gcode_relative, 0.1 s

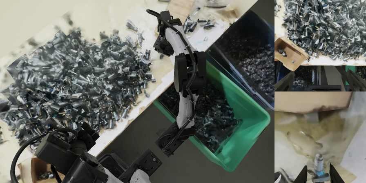R 337 -356 17, -2 1 -100, -94 -34 2, 35. L 269 176 308, 48 0 -88, 2 -100 1, 92. Camera 135 20 993, 15 -14 -98, -69 -72 0

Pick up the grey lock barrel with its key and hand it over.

T1 G91 G1 X-1.3 Y2.2 Z8.1 A0.6 B0.0 C-0.1 S29.2
T2 G91 G1 X-0.2 Y-2.3 Z-1.7 A-0.8 B0.3 C-0.3 S91.0
